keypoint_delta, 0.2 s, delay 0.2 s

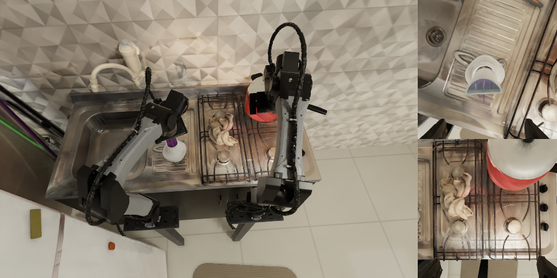R 179 600 472, -5 89 45, 100 2 7, 93. L -164 719 448, -14 91 38, 92 -2 39, 76. Camera 945, -2 86 50, 100 2 0

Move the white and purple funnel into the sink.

L499503499489502496498497498
